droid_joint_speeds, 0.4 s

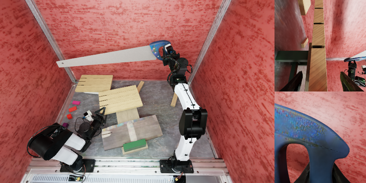R joints 2 107 97 29 -15 -18, 566 -240 469, 91 29 31, 16 -91 39, 28. L joints -27 88 4 85 -5 -90, 307 164 149, 93 -37 1, -1 0 100, 63. Camera -124 -61 885, 64 0 -77, 1 -100 0

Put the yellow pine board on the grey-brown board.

[0.00, 0.00, 0.00, 0.00, 0.00, 0.00, 1.00, 0.59, 0.06, 0.04, 0.05, 1.26, 0.01, 0.30]
